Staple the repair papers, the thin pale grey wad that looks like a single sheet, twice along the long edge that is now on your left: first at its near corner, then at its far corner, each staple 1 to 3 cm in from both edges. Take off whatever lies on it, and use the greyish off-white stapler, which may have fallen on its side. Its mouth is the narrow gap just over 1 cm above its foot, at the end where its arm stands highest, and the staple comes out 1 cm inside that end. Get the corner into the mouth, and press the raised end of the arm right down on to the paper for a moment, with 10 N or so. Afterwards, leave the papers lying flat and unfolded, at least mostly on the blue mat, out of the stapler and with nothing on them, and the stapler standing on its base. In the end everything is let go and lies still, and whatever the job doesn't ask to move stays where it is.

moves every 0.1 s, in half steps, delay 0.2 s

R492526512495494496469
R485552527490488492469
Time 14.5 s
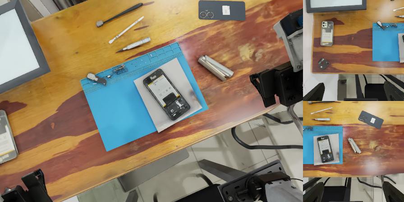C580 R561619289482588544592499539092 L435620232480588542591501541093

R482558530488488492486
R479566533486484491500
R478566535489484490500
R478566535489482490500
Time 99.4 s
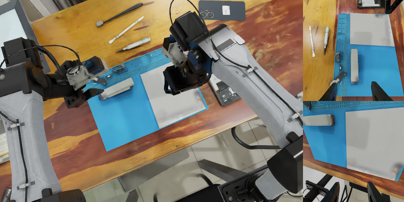C580 R514669289469593482587536535044 L463660292559576526540500408054

R501486515507498498500 L500508500
R500488513506498500500
R502496507
R503498503
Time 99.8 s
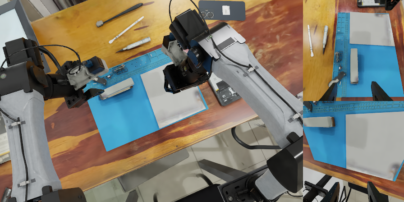C580 R514668290469594484587534536044 L463661292560576525540499408054

hold
hold
hold
hold
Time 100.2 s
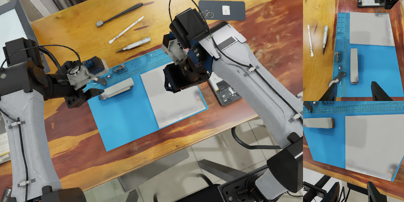C580 R514667291470594485586534537044 L463661292560576525540499408054

hold
hold
hold
hold
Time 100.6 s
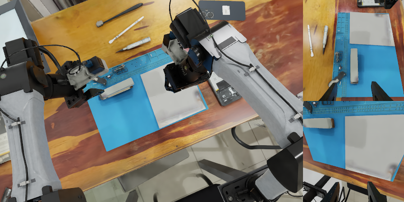C580 R514667291470594485587534537044 L463661292560576525540499408054

hold
hold
hold
hold
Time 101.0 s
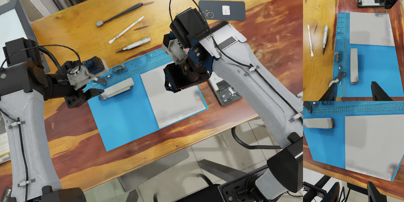C580 R514667291470594485587534537044 L463661292560576525540499408054

hold
hold
hold
hold
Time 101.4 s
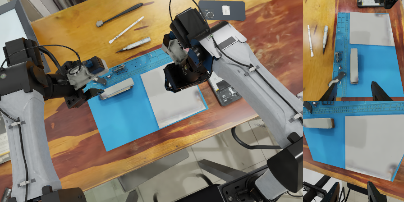C580 R514667291470594485587534537044 L463661292560576525540499408054

done
